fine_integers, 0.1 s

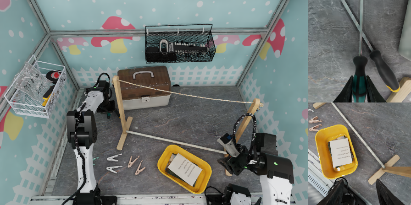R 146 -263 211, 44 36 -82, 63 -78 0, 59. L 494 307 48, 19 3 -98, 14 -99 0, 24. Camera -112 34 930, 61 -1 -79, -1 -100 0
14552,-26297,21091,-26543,-9415,-8348,5944,49358,30707,4810,-31017,-2116,-3017,2441

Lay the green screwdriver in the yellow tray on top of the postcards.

14525,-26272,21083,-26536,-9411,-8332,5978,49808,30664,6309,-31012,-2097,-3526,1238
